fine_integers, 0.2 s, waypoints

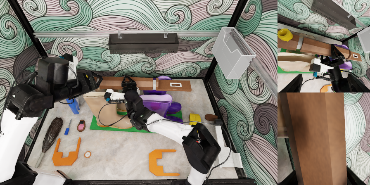R 420 13 310, 98 21 -2, 4 -8 100, 71. L 298 130 445, 75 -39 -53, -6 -85 53, 78. Camera -127 -56 888, 64 1 -77, 0 -100 -1
42017,1315,30985,11852,13433,14188,7085,29835,12964,44513,23555,2375,10974,7835

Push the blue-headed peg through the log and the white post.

42119,986,31076,11826,13388,13885,7020,29851,12972,44516,23557,2380,10976,7844
